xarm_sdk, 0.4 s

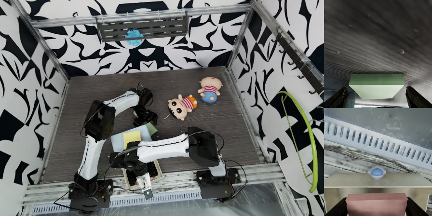R 7 46 75, -20 -5 -98, -29 96 1, 73. L 293 16 17, -33 -25 -91, 59 -81 1, 78. Camera -170 -38 909, 55 -3 -83, -8 -100 -2
right.set_servo_cartesian([7.1, 45.8, 75.0, 179.3, -11.9, -163.2])
right.set_gripper_position(711)
left.set_servo_cartesian([293.2, 15.6, 17.0, 179.6, 24.5, 35.9])
left.set_gripper_position(755)

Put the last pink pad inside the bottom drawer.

right.set_servo_cartesian([25.7, 51.3, 34.6, 179.6, -0.6, -163.5])
right.set_gripper_position(572)
left.set_servo_cartesian([293.2, 15.6, 17.1, 179.6, 24.5, 35.9])
left.set_gripper_position(747)
